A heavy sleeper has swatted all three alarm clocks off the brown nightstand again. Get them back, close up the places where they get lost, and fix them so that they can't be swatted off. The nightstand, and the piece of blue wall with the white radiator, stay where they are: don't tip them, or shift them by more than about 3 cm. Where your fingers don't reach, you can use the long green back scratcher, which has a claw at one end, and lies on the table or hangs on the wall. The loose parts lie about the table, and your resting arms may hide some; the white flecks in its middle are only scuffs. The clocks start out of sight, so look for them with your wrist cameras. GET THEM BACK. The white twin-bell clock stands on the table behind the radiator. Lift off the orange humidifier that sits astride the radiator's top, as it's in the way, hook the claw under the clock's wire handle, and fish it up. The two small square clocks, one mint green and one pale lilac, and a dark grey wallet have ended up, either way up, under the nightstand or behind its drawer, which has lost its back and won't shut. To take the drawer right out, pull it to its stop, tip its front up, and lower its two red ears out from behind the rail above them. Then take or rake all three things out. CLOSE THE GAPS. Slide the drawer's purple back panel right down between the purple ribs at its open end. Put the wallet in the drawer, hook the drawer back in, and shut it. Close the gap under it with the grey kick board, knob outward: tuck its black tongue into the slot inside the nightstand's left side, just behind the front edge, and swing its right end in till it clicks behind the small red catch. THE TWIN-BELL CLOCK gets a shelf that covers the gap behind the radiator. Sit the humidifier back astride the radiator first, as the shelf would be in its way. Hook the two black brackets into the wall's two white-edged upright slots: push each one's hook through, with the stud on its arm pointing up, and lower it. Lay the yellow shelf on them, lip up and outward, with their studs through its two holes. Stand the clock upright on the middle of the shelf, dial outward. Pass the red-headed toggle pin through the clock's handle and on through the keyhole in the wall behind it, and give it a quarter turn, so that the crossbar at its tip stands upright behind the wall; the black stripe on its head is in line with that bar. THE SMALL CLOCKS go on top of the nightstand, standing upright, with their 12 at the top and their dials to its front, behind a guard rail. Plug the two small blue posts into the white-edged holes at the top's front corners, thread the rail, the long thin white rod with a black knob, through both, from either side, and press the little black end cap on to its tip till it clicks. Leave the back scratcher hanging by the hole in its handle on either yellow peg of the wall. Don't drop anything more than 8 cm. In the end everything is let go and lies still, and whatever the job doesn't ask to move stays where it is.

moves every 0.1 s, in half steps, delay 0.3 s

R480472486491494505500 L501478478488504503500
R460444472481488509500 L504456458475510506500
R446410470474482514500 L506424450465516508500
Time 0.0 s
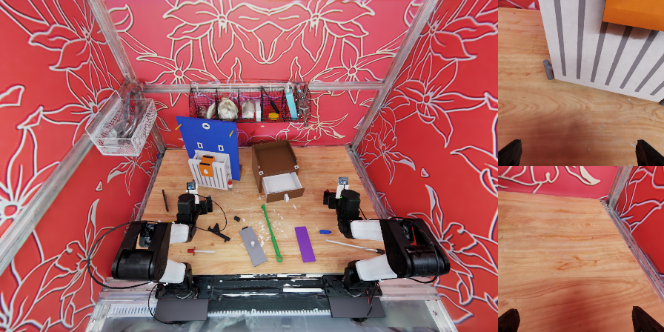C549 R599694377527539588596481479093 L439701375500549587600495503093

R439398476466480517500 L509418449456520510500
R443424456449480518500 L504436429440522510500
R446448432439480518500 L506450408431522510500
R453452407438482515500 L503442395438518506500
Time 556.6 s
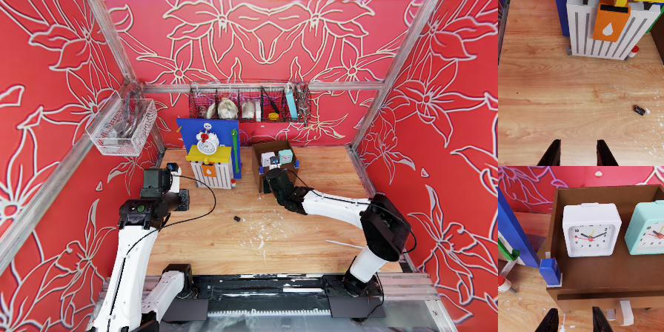C549 R519673384484546587599503517030 L438653344501576565600499500029

R595524487482530509500
R594526484482530509500
R588526482482528509500
R590526478482530509500
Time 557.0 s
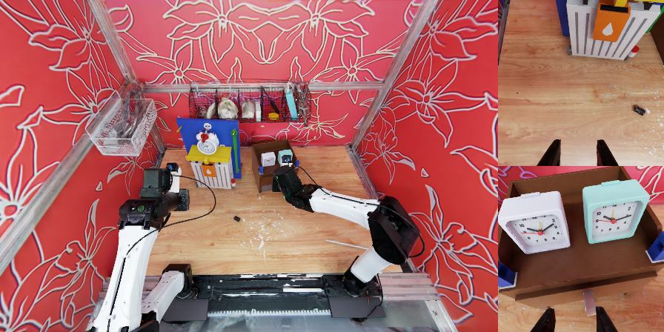C549 R530675385492552585600508505035 L438653344501576565600499500029

R590526474482532509500
R584526471485530508500
R584528467484530510505
R586528463482532509505
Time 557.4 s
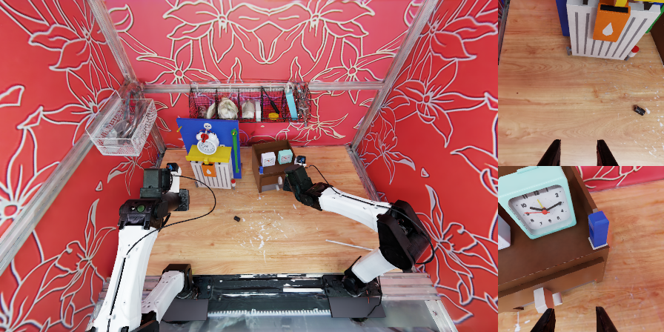C549 R546679384504559581598512486035 L438653344501576565600499500029

R579526464485530508500
R579526460485532508500
R581530454483534508500
R576528456483532508500
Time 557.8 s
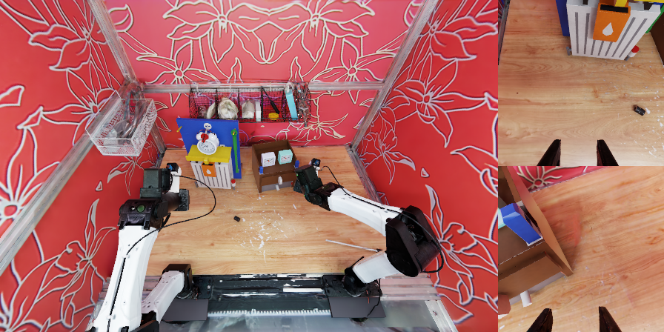C549 R559682381513565575594515470039 L438653344501576565600499500029

R576528452485534508500
R576528447485534508500
R568528448486530507500
R570526445486532507500
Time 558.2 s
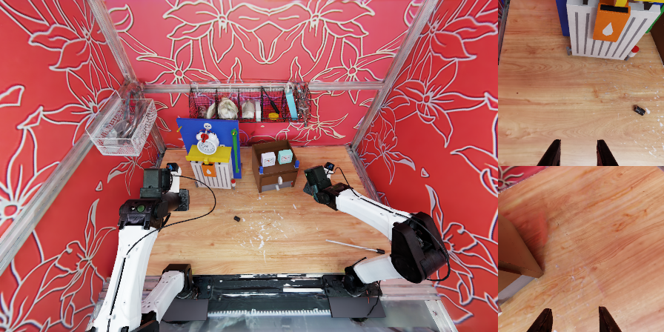C549 R571685376522570568587517454039 L438653344501576565600499500029

R570528440486534507500
R562526443486532507500
R562526438486534507505
R563528432484536506505
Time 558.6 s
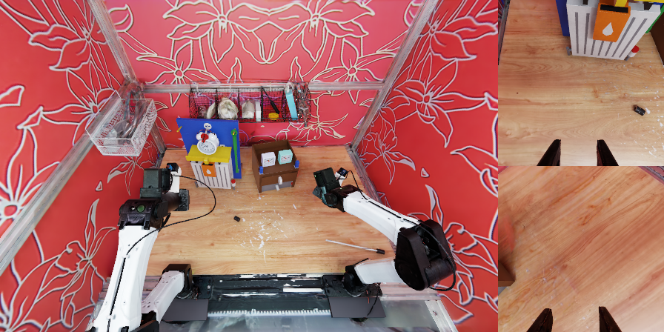C549 R582688370529575560578518440039 L438653344501576565600499500029

R556526438487532505500
R556526431485534504500
R556528427484536506500
R548524434487532505500
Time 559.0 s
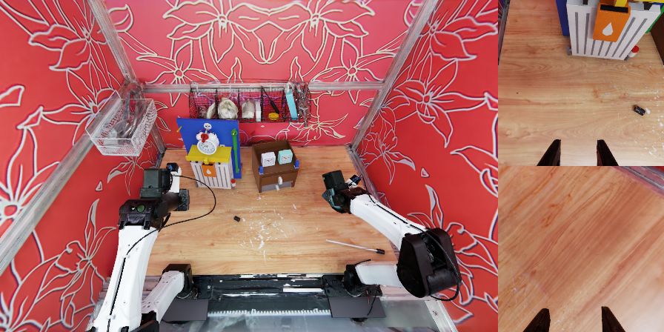C549 R592690363536579550565517426044 L438653344501576565600499500029

R550526426487534505500
R548526421484538506500
R542522429487532505500
R542524425485534504500
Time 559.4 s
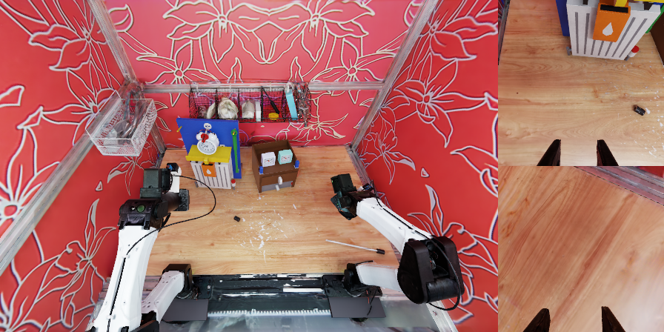C549 R600693355540582540551516416044 L438653344501576565600499500029

R541526418485538504500
R534522428485532504500
R532522422485534504500
R535524415485538504500
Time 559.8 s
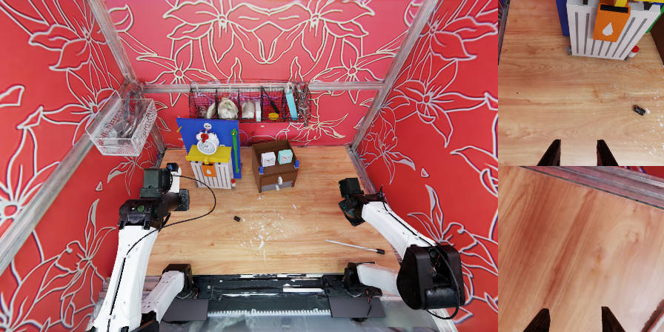C549 R606695348543585531537515408044 L438653344501576565600499500029

R528522427486530502500
R526522422485532504500
R524522421485534504500
R521518428485530504500
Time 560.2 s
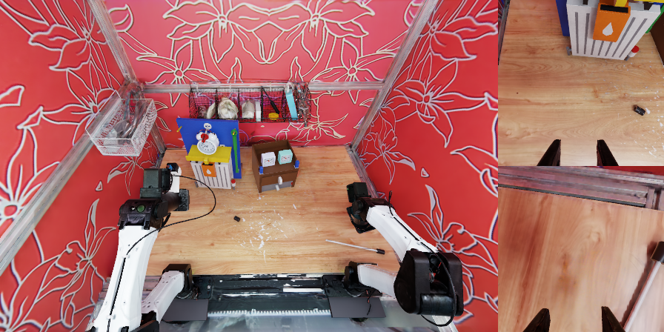C549 R613698337546587518517511402044 L438653344501576565600499500029

R521520432488530503500
R522520440489528504500
R519518445490524502500
R516516452488520501500
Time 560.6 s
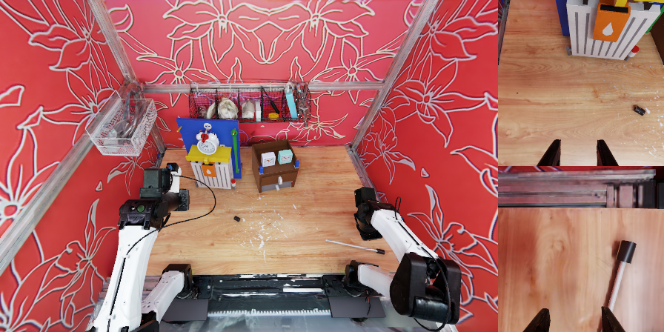C549 R617700329545589508501509400044 L438653344501576565600499500029

R512516459488516501500
R515518458486516502500
R512518461486514502500
R510516465486512502500
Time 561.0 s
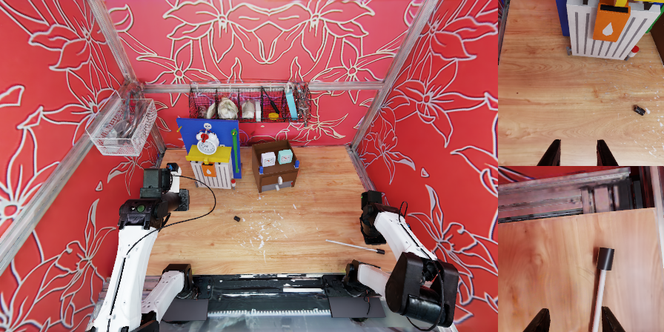C549 R620702324545589502490508401044 L438653344501576565600499500029

R506516468488510501500
R508516468488510501500
R508516468488510501500
R505512471488508501500
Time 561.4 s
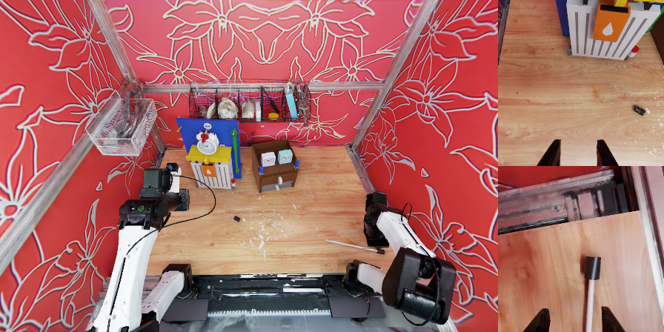C549 R623703320544590496481505402044 L438653344501576565600499500029

R500510476488504501500
R497508479490500502500
R496508480490500502500
R496508480491500500500
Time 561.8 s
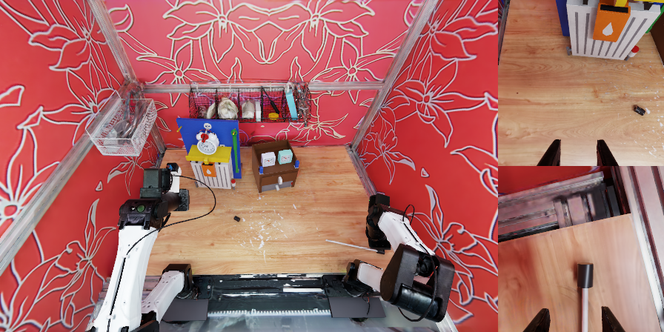C549 R625704318543590493476504403044 L438653344501576565600499500029

R496508480491500500500
R497506483491500500500
R501502489494500499500
R502500492
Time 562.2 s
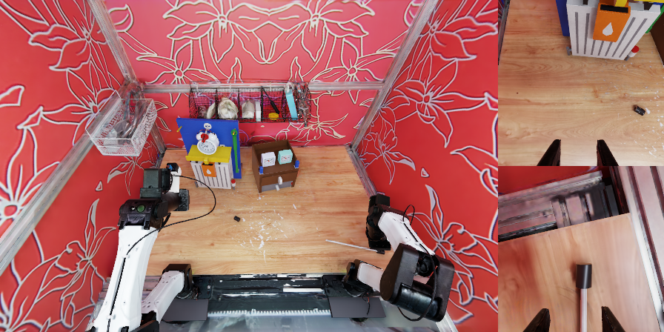C549 R625705318543590492476503403044 L438653344501576565600499500029

R502500492
R503498495
R502500496
hold
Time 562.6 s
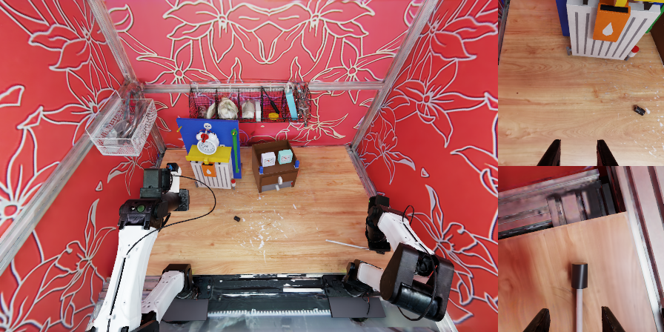C549 R624706317542590491476502403044 L438653344501576565600499500029

hold
hold
hold
R513518506503498499500
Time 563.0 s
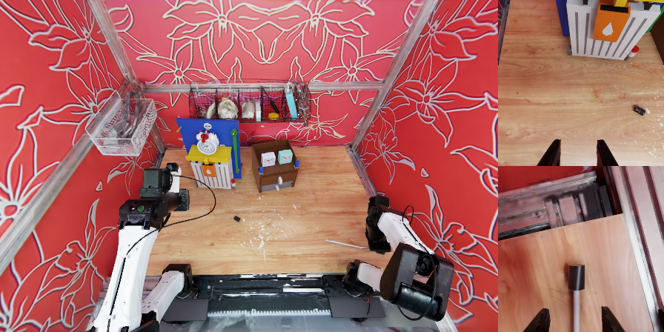C549 R624705316543590490476500403044 L438653344501576565600499500029

R523532508
R530540512505496498500
R531532523511496496500
R528522529513494495500
R522516524511496496500
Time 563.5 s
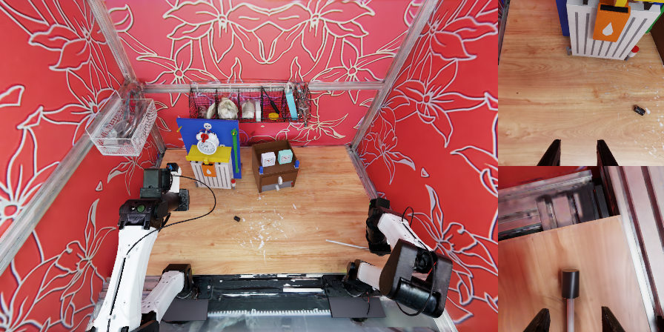C549 R626709314542590487475497403044 L438653344501576565600499500029

R515514516508498497500
R509514509506498501500
R506514505504500502500
R505514503
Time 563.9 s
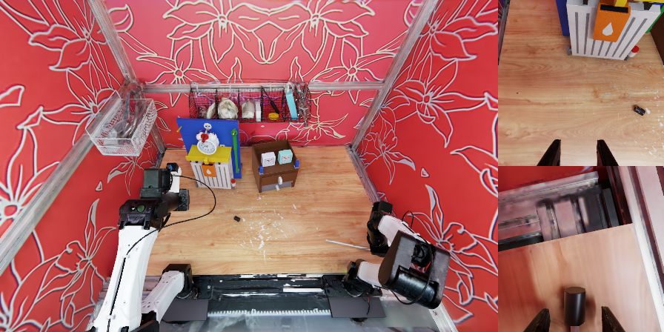C549 R629713315544589488476499403044 L438653344501576565600499500029

R504516502504502502500
R503512504
R503506508
R504502511
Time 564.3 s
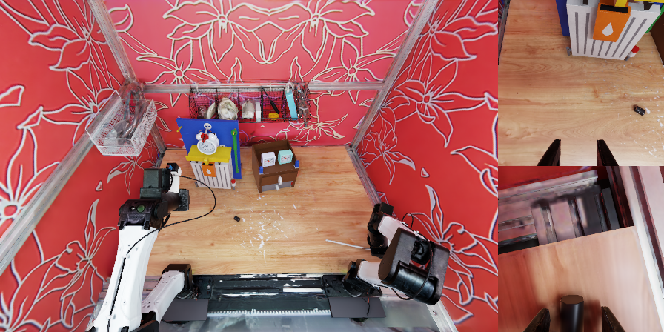C549 R630715314543589487476498403044 L438653344501576565600499500029

R502502510
R502502510
R500502509
R500502509
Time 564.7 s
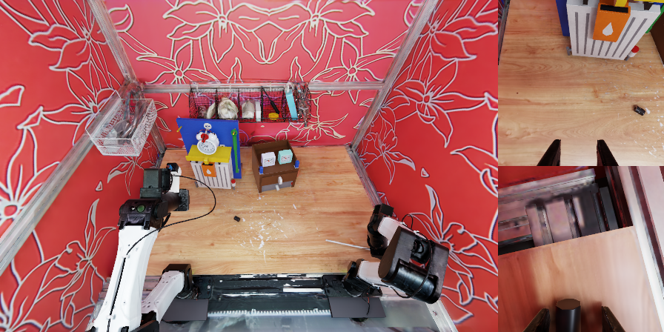C549 R630716314543589487475498403044 L438653344501576565600499500029

R499502506
R498502504
hold
hold
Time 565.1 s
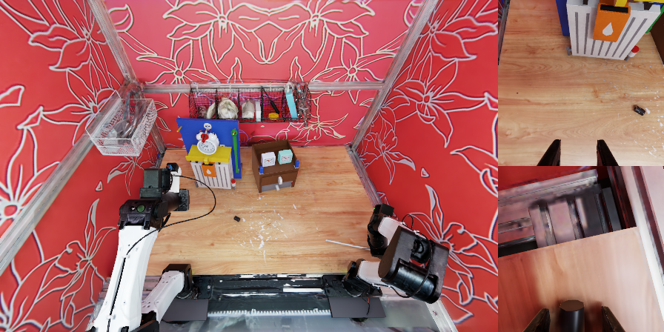C549 R630716314543589488475499403044 L438653344501576565600499500029

hold
R497502501499498502460
R497502501499498502460
R497502496499500502477
R498500495497500501484
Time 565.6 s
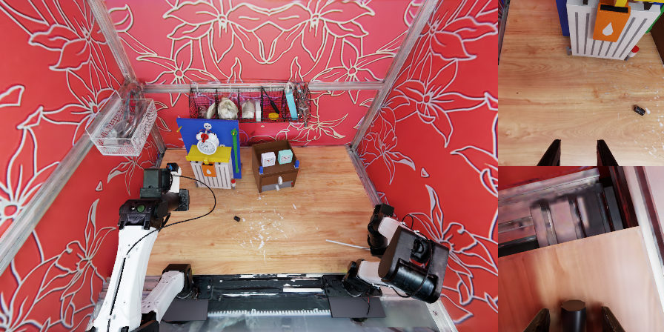C549 R631716315543589489475500403034 L438653344501576565600499500029

R496502494497500501484
R498500495497500501484
R497500496
hold
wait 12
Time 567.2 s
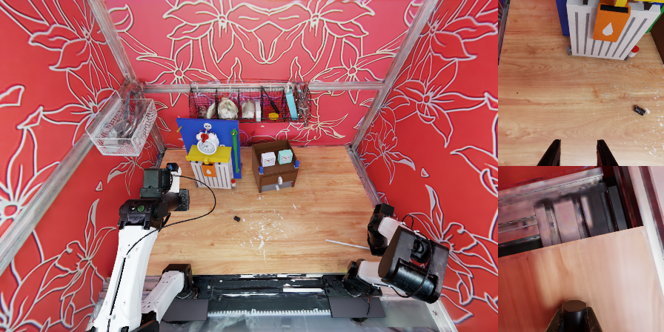C549 R631716315543590490476501403017 L438653344501576565600499500029

R493474488496500505490
R485446480491500509490
R477442493495492506490
R480446519504484502490
R476464528506476501490
R472472531508474502490
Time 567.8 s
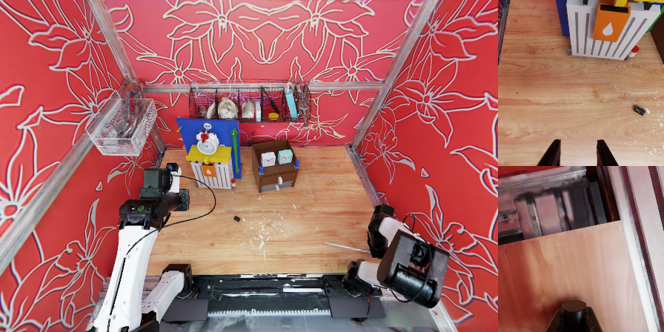C549 R628714311540590484476494403017 L438653344501576565600499500029

R472472545509466504490
R469472556511456505490
R469474565508450506490
R468472573510446507490
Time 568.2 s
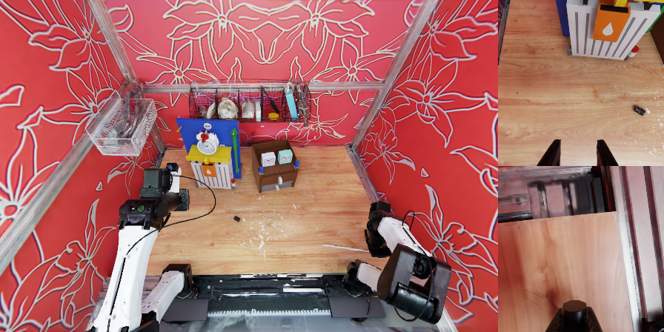C549 R623709312539591488487492401017 L438653344501576565600499500029

R467472575510446507490
R466474577509444509490
R463476575509444509490
R461476574509444509490
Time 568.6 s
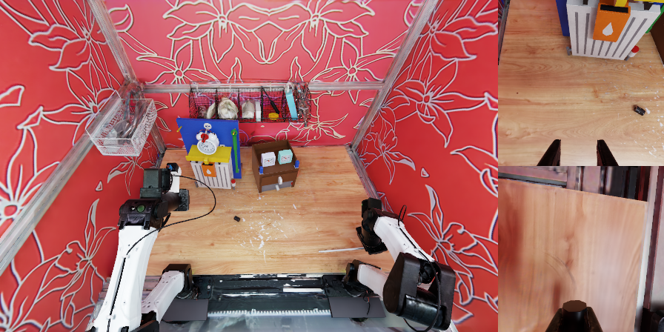C549 R616708317536593495511490401017 L438653344501576565600499500029

R458476575509444509490
R456476574511442510490
R454476575512442508490
R450476574512442508490
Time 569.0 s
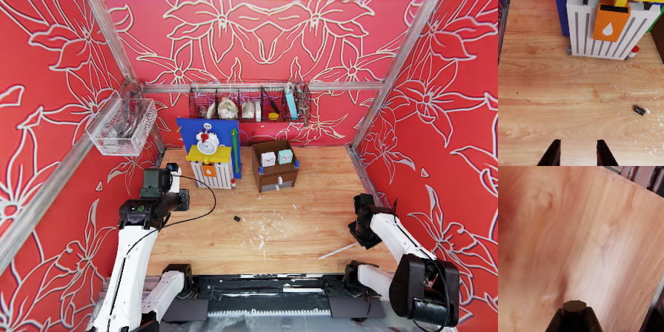C549 R610706323532595503538490408017 L438653344501576565600499500029

R447476575512442508490
R445474576514442509490
R443474575514442509490
R440474576515442509490
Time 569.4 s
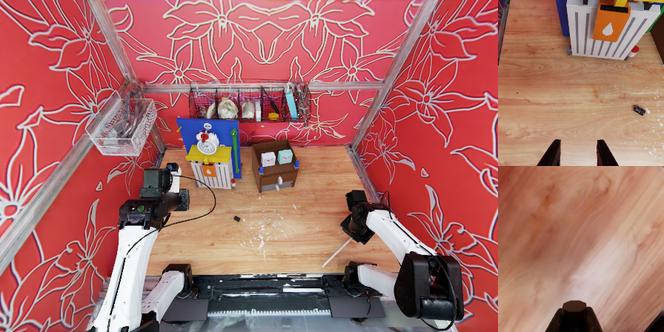C549 R603706329526596508562490422017 L438653344501576565600499500029

R436474576517442510490
R434472575517442510490
R429472575517440510490
R428472574518440513490
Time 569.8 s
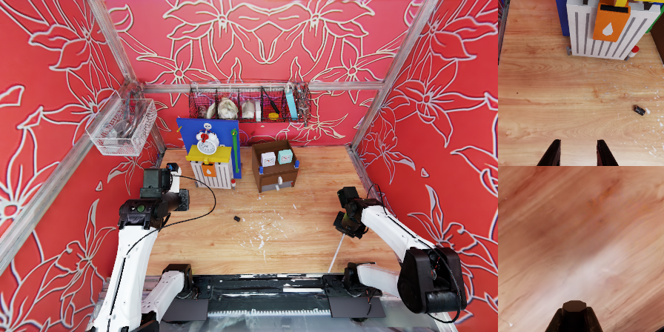C549 R595705333519597512582491443017 L438653344501576565600499500029

R424472573518440513490
R421472569518440513490
R418470567520440514490
R414470566520440514490
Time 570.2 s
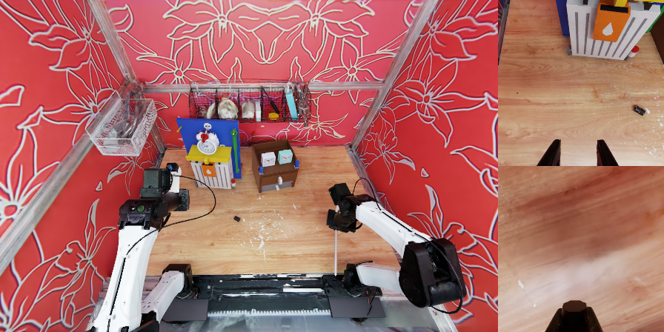C549 R586704338511598515594494468017 L438653344501576565600499500029

R413470563520442514490
R409470561520440514490
R407472558522440515490
R407470553522438515490
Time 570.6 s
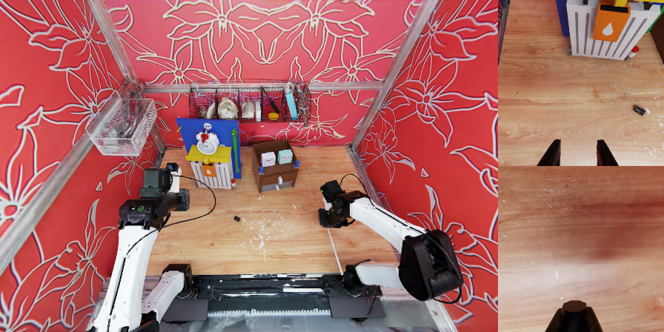C549 R576703341503599517600498495017 L438653344501576565600499500029

R404472550521440516490
R399470550521440516490
R399468550524434516490
R398466554529430514490
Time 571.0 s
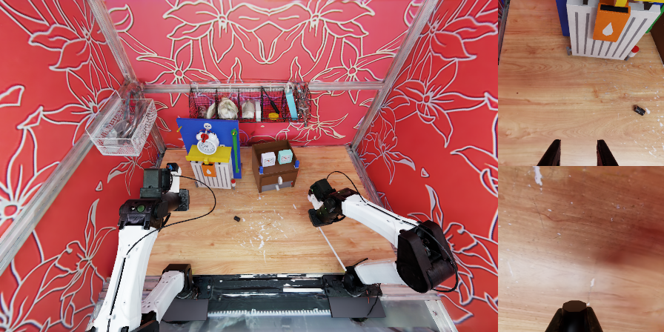C549 R565703343495598517598502521017 L438653344501576565600499500029

R398466547529428514490
R394470538525434516490
R389470534522438519490
R386470531521438521490
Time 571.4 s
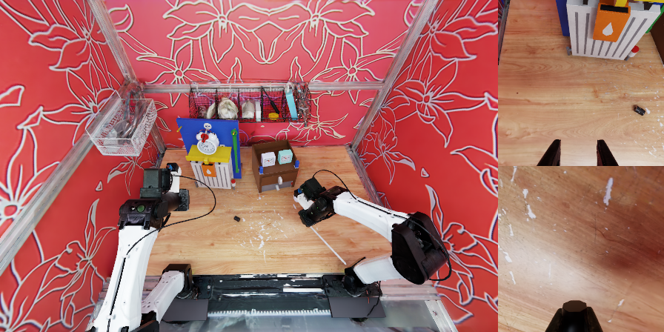C549 R555702344488598516590504544017 L438653344501576565600499500029

R382470526522440524490
R380470521521440525490
R377472517521440525490
R375472517520440527490
